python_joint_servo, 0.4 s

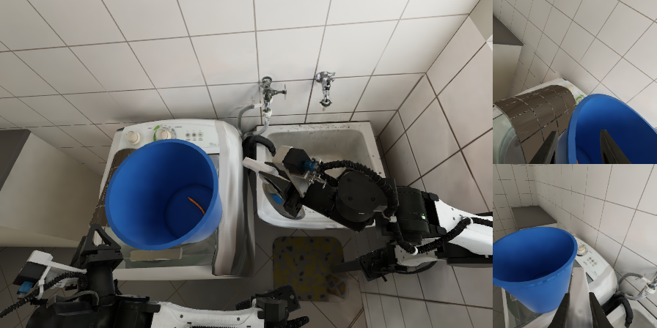R joints 64 90 117 -38 26 1, 254 123 794, 78 60 -16, 61 -79 6, 18. L joints 67 83 95 -26 57 -20, 274 521 737, 98 17 -13, 21 -83 51, 40. Camera 68 187 1217, 45 -6 -89, -32 -94 -10
right.servo_j([1.111, 1.563, 2.048, -0.661, 0.458, 0.016])
right.gripper.move(0.018)
left.servo_j([1.175, 1.447, 1.664, -0.459, 0.990, -0.344])
left.gripper.move(0.040)

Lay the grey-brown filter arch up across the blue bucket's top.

right.servo_j([1.187, 1.702, 2.145, -0.578, 0.486, 0.015])
right.gripper.move(0.001)
left.servo_j([1.216, 1.546, 1.604, -0.234, 1.086, -0.572])
